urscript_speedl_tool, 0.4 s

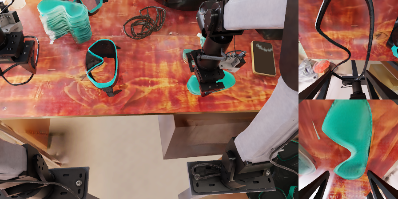R 175 538 374, -1 100 1, 24 2 -97, 92. L -315 426 320, 0 100 -1, 100 0 8, 79. Camera 558, 3 87 49, 100 -3 0

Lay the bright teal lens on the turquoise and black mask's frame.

speedl(in_tool([-0.001, 0.001, -0.001, 0.01, -0.01, 0.01]), a=5) # right
rq_move(0) # right
speedl(in_tool([0.000, 0.000, 0.000, 0.00, 0.00, 0.00]), a=5) # left
rq_move(49) # left
